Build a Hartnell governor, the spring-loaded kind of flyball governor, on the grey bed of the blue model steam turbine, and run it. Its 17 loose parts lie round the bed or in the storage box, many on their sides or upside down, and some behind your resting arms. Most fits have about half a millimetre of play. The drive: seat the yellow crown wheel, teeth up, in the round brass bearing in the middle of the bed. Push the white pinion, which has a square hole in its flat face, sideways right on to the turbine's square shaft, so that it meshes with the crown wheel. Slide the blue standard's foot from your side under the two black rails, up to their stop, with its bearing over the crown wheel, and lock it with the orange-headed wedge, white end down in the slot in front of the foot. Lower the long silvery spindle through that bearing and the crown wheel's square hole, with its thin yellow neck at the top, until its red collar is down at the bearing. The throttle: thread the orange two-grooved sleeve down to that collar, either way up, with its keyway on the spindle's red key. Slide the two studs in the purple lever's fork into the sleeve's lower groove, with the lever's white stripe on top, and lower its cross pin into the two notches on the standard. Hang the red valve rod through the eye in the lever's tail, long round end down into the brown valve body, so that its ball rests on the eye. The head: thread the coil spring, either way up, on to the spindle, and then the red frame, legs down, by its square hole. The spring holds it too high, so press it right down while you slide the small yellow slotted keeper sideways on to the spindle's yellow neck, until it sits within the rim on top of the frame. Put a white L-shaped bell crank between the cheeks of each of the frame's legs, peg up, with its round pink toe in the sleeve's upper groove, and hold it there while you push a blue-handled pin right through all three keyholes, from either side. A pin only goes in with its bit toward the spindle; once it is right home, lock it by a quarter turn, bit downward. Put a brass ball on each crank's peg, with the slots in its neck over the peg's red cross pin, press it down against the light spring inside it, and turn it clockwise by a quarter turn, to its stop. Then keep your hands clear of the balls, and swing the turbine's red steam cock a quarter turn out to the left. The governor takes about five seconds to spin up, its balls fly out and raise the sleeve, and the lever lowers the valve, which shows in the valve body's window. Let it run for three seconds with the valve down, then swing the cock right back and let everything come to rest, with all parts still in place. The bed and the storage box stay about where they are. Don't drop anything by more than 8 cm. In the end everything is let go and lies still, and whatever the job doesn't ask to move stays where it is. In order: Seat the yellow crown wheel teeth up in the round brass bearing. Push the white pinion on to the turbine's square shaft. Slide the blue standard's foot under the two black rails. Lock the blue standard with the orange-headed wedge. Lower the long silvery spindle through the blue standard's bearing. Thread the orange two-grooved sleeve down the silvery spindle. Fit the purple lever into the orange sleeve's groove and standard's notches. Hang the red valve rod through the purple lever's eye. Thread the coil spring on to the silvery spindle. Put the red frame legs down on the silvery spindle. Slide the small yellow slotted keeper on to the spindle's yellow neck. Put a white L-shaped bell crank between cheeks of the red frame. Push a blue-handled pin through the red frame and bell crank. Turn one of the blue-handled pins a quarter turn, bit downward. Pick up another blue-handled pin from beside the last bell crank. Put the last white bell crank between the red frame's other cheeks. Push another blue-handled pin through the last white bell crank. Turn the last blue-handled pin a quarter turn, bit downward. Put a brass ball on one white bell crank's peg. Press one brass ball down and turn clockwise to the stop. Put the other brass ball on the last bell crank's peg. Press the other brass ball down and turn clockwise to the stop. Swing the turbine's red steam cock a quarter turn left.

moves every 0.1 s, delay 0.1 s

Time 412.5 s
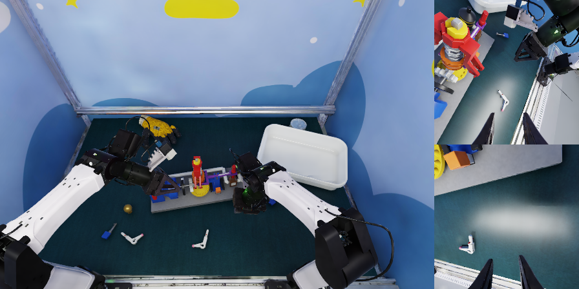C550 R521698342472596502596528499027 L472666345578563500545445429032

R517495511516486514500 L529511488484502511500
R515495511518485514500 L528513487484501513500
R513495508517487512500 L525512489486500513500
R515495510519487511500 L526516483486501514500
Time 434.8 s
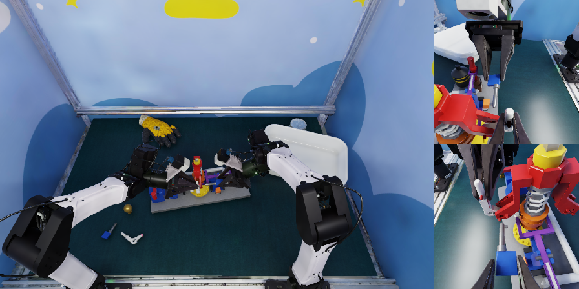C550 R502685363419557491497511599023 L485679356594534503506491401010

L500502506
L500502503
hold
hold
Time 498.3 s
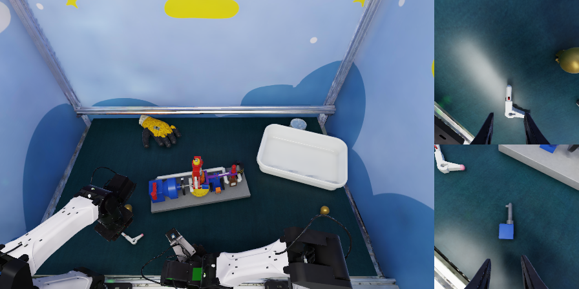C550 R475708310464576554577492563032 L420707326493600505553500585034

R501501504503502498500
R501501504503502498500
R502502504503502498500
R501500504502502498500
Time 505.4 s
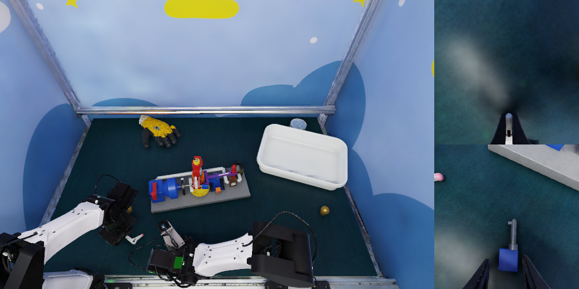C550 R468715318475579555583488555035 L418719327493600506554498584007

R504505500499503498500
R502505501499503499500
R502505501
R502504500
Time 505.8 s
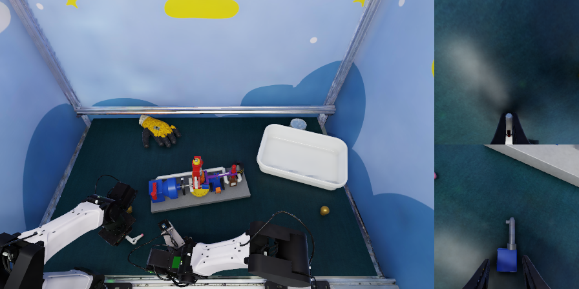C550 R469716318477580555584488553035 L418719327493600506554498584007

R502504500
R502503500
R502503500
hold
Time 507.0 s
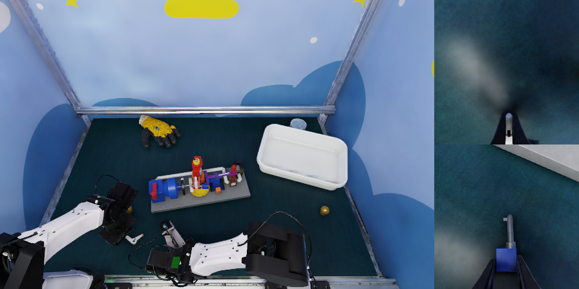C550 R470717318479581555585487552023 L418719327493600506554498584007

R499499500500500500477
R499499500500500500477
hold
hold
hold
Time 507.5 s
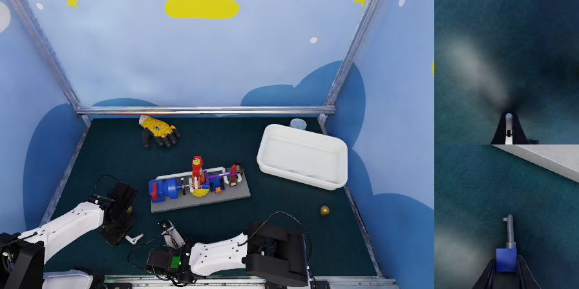C550 R469717318479581555585487552023 L418719327493600506554498584007

hold
R500479501 L502477502
R500457502500499499490 L504455505501501498494
R504439504499498499490 L508434507503503495494
R511426505499498499490 L510426505505504493494
R522426505498497497490 L515433501504508490494
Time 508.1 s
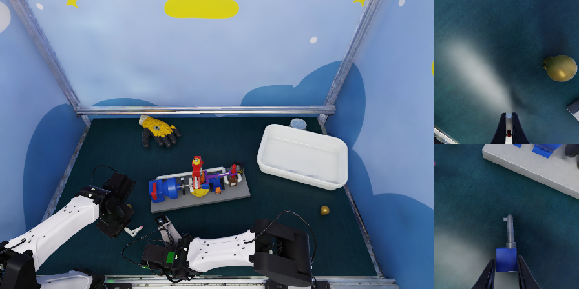C550 R468707320479581554584487552023 L420706331496599511555493583007

R530432504498496494490 L519442501504510487494
R534445503496494491490 L522458507504512486494
R535454504495493490490 L524468514506512486494
R533460504495492491490 L525476518507512487494
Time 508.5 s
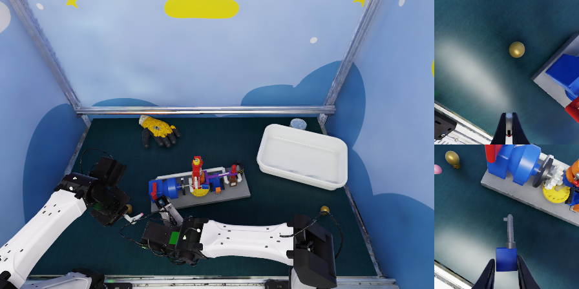C550 R473685323479582553583487554023 L425689335508598518560481578007

R531463508493489491490 L527478526509512487494
R529463511492486491490 L529477532512513486494
R525466512492486492490 L528477534513512487494
R523470513491483493490 L529475537515513486494
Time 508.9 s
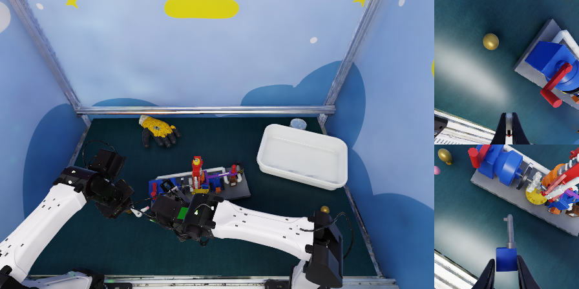C550 R480674329483587546578483560023 L431685340520596521565471570007

R522473513490480493490 L531473541517513486494
R518479510491482494490 L527475537516512487494
R516482511490480496490 L528473539517513487494
R514487513489477496490 L530470541519514486494
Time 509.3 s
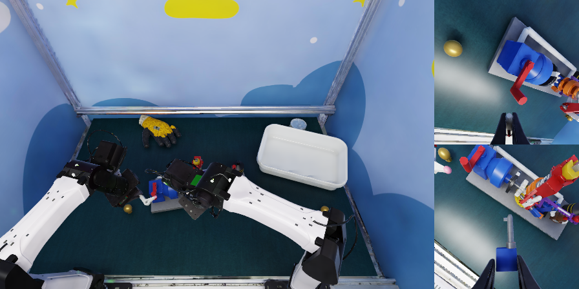C550 R486664337482591538570485570023 L438682349532591528569458559007

R510491510490479497490 L526472537517512488494
R511489515492478499490 L528469539519513488494
R511487516492475501490 L529467540520514487494
R507489511493478502490 L525469535519512489494
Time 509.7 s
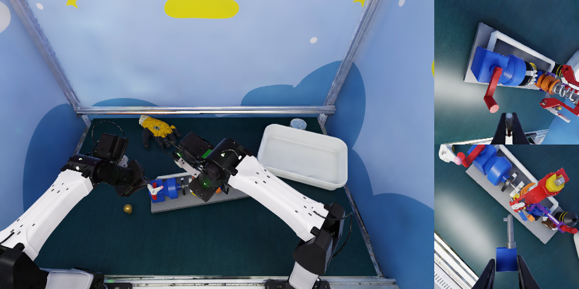C550 R491660345479594527558489581023 L444678358543584533570446547007

R510489515495478505490 L526468536520513488494
R511490515495476506490 L527466538522514488494
R507490511495479506490 L523467534520513489494
R509490517498479508490 L524465535521514489494
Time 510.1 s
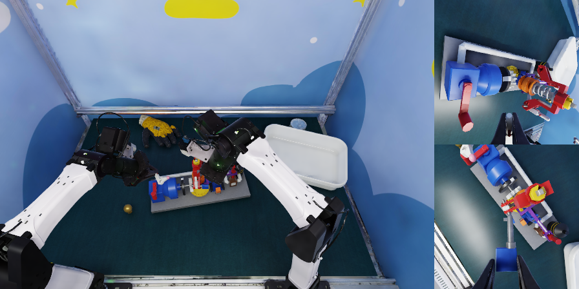C550 R496656354472594520544495590023 L450674367553576538569435532007

R510492517498477510490 L525463534523515489494
R506493512499479509490 L522465531521513490494
R508496519501480511490 L522465530522513490494
R507500521502479511490 L521464529523513490494
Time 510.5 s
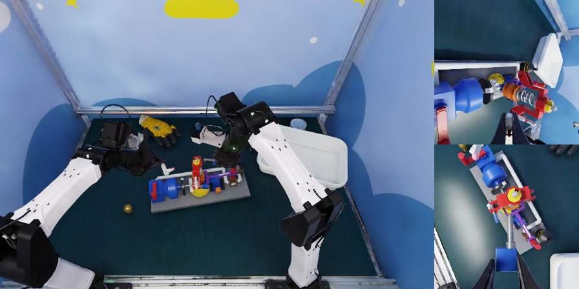C550 R502654363464592515531497595023 L454671374562567541567428517007

R505500520502480512490 L520464528522513491494
R503509523503483511490 L520463528523513491494
R499517521502484510490 L520463527524514491494
R496521521503486510490 L519463525524513491494
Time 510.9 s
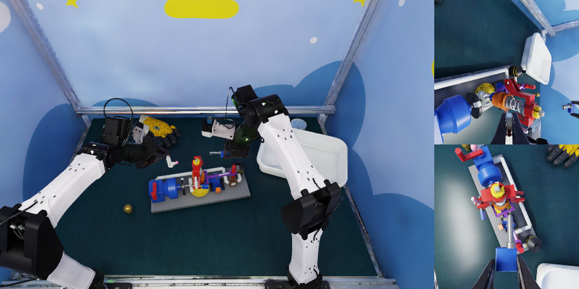C550 R507656372456589511518497598023 L458667380569558542564423501007

R493528521502488509490 L520462526526515491494
R492532519502491508490 L521459528528516491494
R490529516502492508490 L521458529531518491494
R490524514502494508490 L521458527532518491494
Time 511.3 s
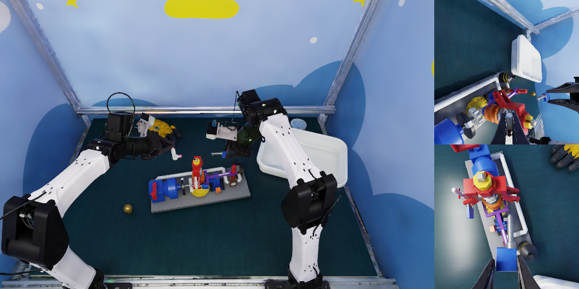C550 R508666378452587507510498599023 L463664387577548542559421482007

R489524513502495507490 L520459523533519491494
R489526510502495507490 L519459520534519491494
R488530508501496506490 L517460518535519492494
R488531507501496506490 L516461516535518492494
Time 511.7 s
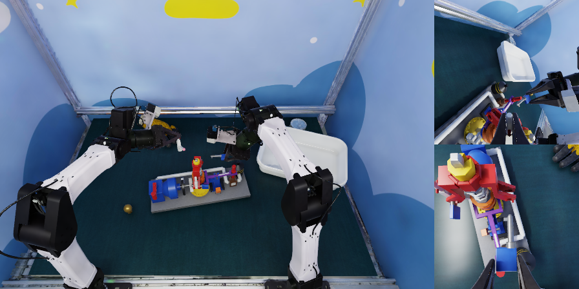C550 R507675381449586507507497600023 L467660394585534539550424458007

R487525506501497506490 L515463513535518493494
R486518503501497506490 L513465511536518493494
R486512501501497506490 L512467509536518493494
R487509499500497505490 L510470507536518494494
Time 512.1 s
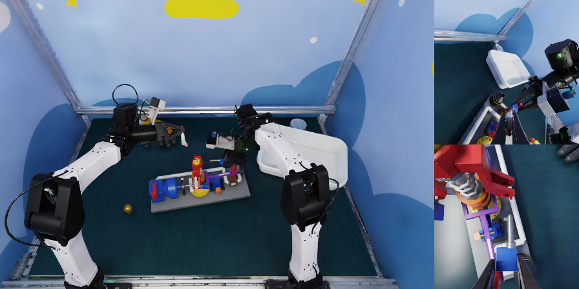C550 R506683383448585507506496600023 L471657399592522533539434435007

R488508497499498505490 L509473505536517494494
R489507496499498504490 L508476503536517495494
R490507494498498504490 L507480501536517495494
R490504494498498504490 L506484500537517496494
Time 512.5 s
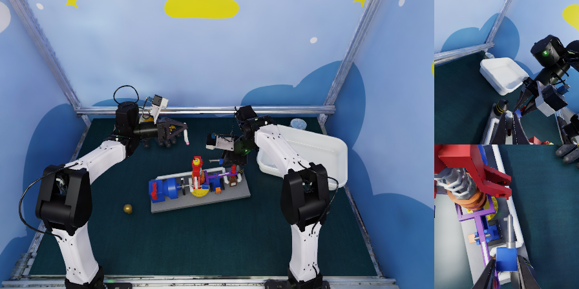C550 R505685384448585508506494600023 L473656402596511524527451417007

R490502494498498504490 L504490498537516496494
R490502493498498504490 L503495497536516496494
R490502493498498504490 L502506495536516497494
R490502493498498504490 L502516495535515497494
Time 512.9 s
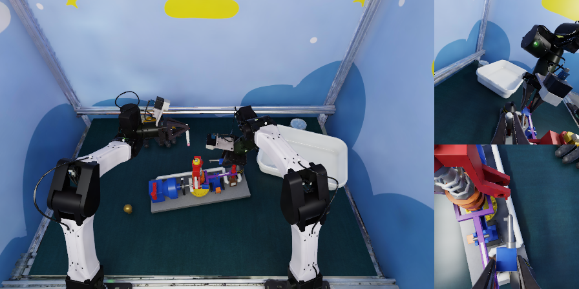C550 R505685385448585508506494600023 L475659403599504513514472405007

R492500494498498503490 L501512494530512498494
R494499496499499503490 L508511492526510498494
R497499498 L513506491523508498494
L516506491520507498494
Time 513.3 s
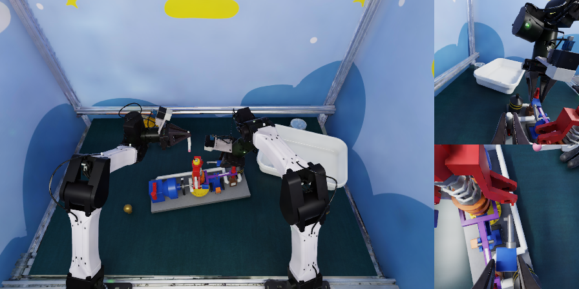C550 R503686383445583506505496600023 L475668402600501504505490401007

R500498500 L517509491517506498494
R500498500 L517508492514506498494
R500498500 L512504493512505499494
L511500494510504499494
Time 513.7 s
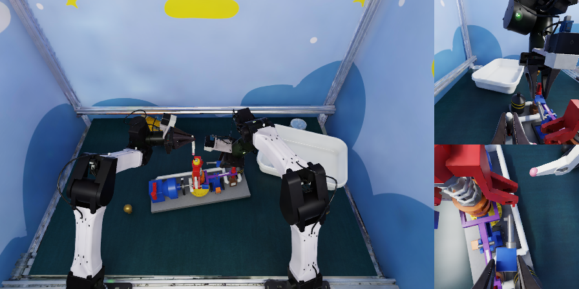C550 R503686383444583506505497600023 L479672401600500501501500400007

R501498500 L511497495509503499494
L513497495507503499494
L514498496506502499494
L513498497506502499494
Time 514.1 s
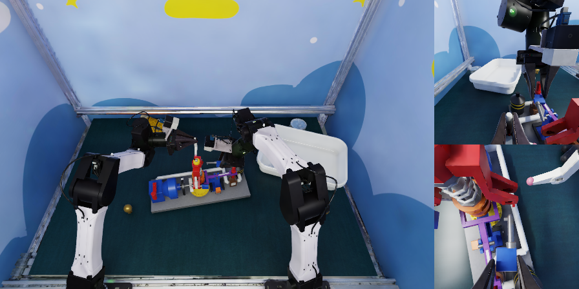C550 R503686383444583506505497600023 L481673400600500499499504400007

L512499499505501499494
L509499500505501499494
L507497501504500499494
L506496501504500499494
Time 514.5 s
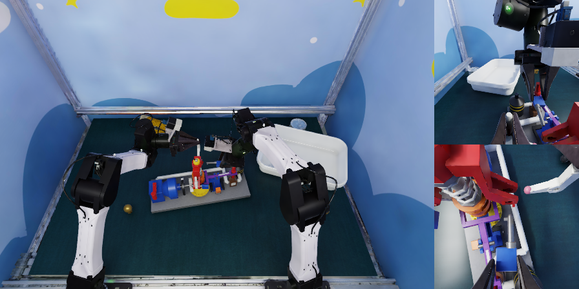C550 R503686383444583506505497600023 L484674399600500498498505400007

L505496501504501499494
L505496500504501499494
L505496500504501499494
L504496499504501499494
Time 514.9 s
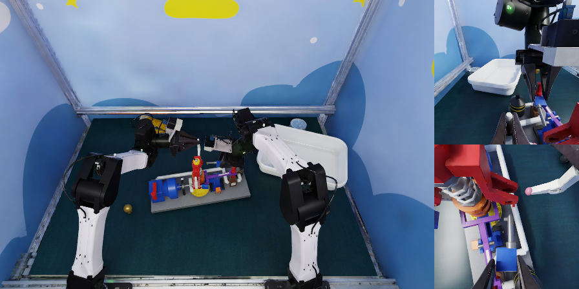C550 R503686383444583506505497600023 L484674399600500498498505400007

L503496500504501499494
L501497500503500499494
L500498501
hold
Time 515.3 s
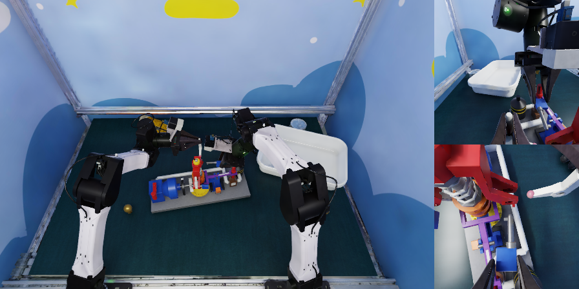C550 R503686383444583506505496600023 L485673399600499497497508400007

hold
hold
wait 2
L500502497500501500506
L499504495501501500500
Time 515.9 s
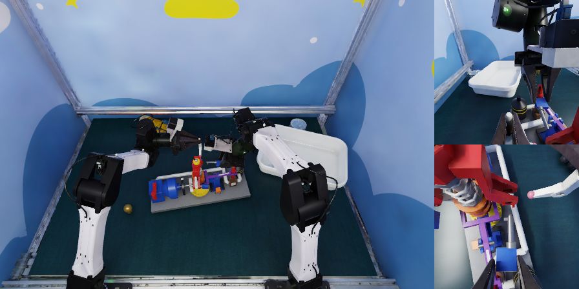C550 R503686383444583506505496600023 L485673399600499497498509400007

L499505492502501501500
L499506492
L499506492
L500502493
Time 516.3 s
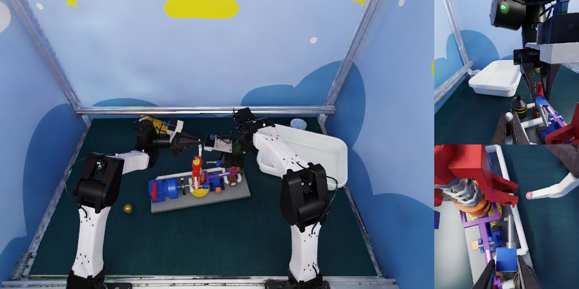C550 R503686383444583506505496600023 L485674399600499498498511401008

L500500494
L500500494
L500500494
L499498495
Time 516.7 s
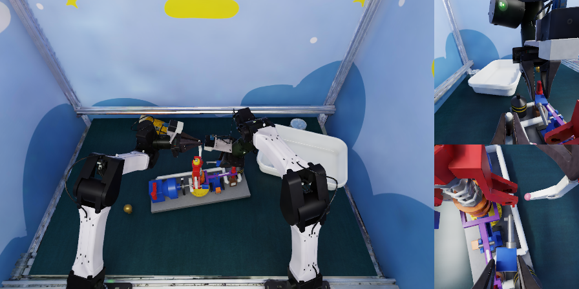C550 R503686383444583506505496600023 L485675398600500497498511401008

L499495496
L499492497
L499491497
L500492498
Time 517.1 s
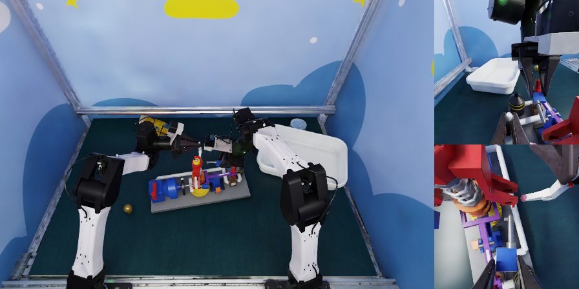C550 R503686383444583506505496600023 L485676398600500497497509400008

L500495499
hold
hold
hold
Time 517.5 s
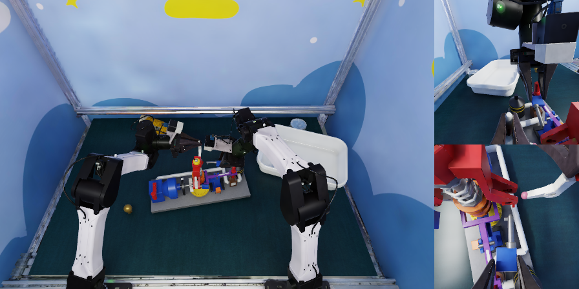C550 R503686383444583506505496600023 L485674397600500497497511401008

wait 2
L500501499
L500501498500501500500
L500502496
L500501494
L500501492
L500498491
L500494491
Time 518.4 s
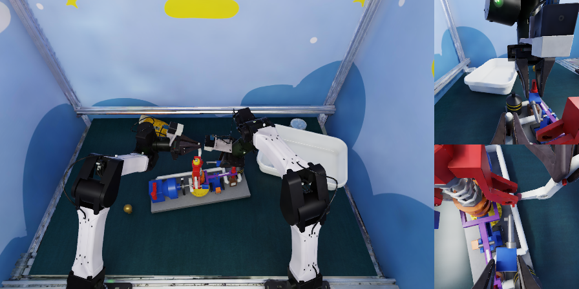C550 R503686383444583506505496600023 L485676396600500496496509400008

L500492491503500499500
L500494491503500499500
L500496491
L500496493
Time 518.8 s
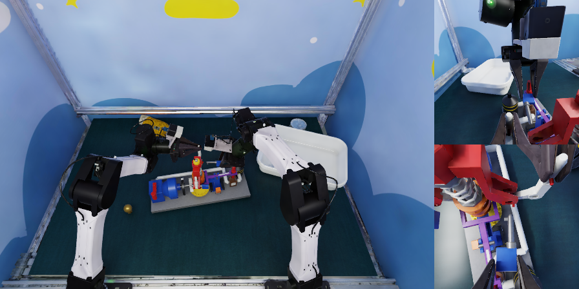C550 R503686383444583506505496600023 L485676393600500496496509400008

L500497493
L499497493
L499497492
L500497492
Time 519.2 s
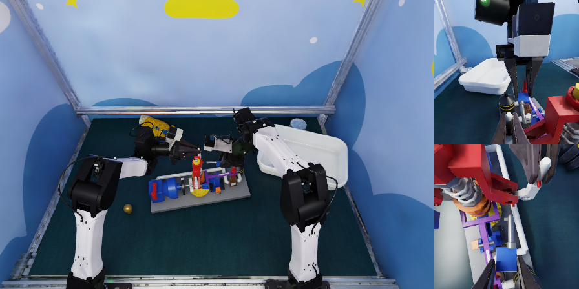C550 R503686383444583506505496600023 L485677390600500495495509400008

L500497492503500499500
L501497493503500499500
L500497494503499499500
L500496496
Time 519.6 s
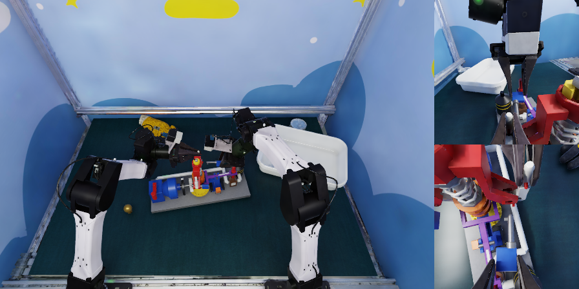C550 R503686383444583506505496600023 L485678388600500495495509401008

L500495498503499499500
L500494500503499499500
L500495501
L500495501
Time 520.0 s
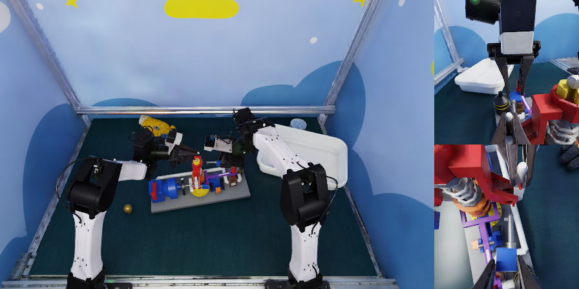C550 R503686383444583506505496600023 L485678387600500495495509401008

L500495501
L500496501
L500497501
hold
hold
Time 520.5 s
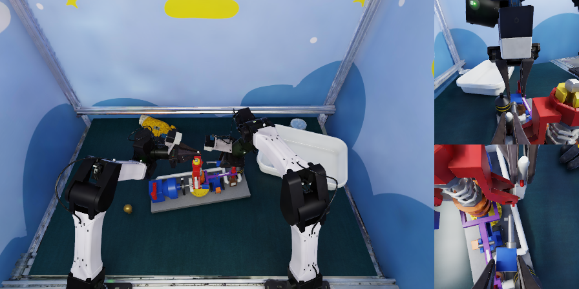C550 R503686383444583506505496600023 L485676387600500495495511401008

hold
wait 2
L500501500499499500500
L500500500499498501500
L500500499
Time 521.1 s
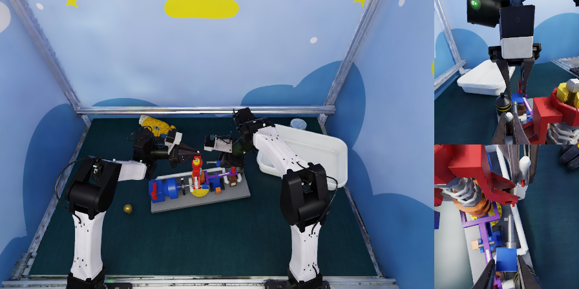C550 R503686383444583506505496600023 L485677387600500496496511401008

L500499498
L500501498
L500504497
L500504497
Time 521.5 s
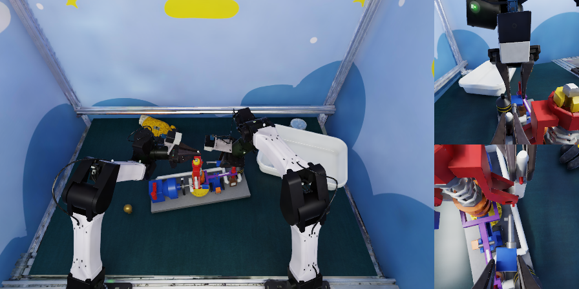C550 R503686383444583506505496600023 L485675386600500497497512401008

L500503496
L500501496
L500501497
L500501498
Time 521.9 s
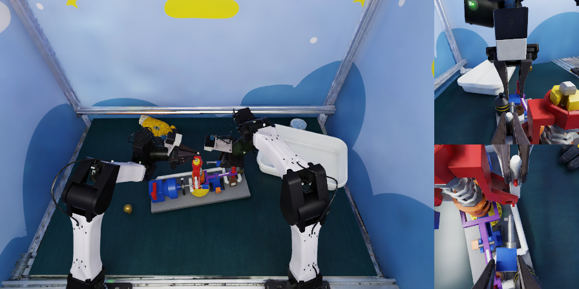C550 R503686383444583506505496600023 L485676385600500498498511401008

L500502499
L500502499
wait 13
R499501501501498503490 L500501500498500500500
R499502501501497506490
R495501501502497506490 L500501500497500500500
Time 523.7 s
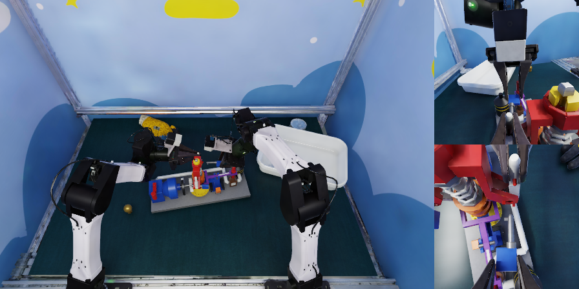C550 R503686383444583505504496600023 L485676385600500498498511401008

R492498501504497506490 L500501500497500500500
R490494503506498505490 L500501499
R490493503506498505490
R490490504506499505490
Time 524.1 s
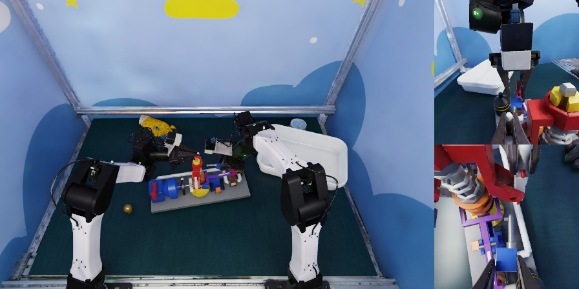C550 R503689382443582505504496600023 L485676385600500498498509400008

R490491503505499504490
R490491502503499504490
R490492501502499503490
R491493501502499503490
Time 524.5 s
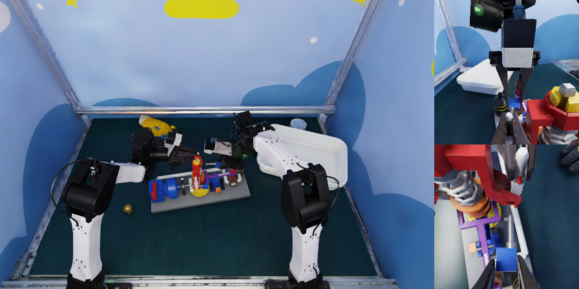C550 R502688383442581507503493600023 L485676385600500498498508400008

R491493502502499503490
R492493502502499503490
R493493502502499503490
R493493502502499503490
R493493502502499503490
R493493502502499503490
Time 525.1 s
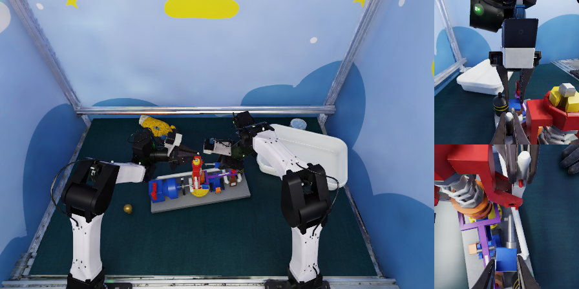C550 R501688383442581507503493600023 L485676385600500498498508400008

R494493502501500503490
R496494502
R498495502
R499497501
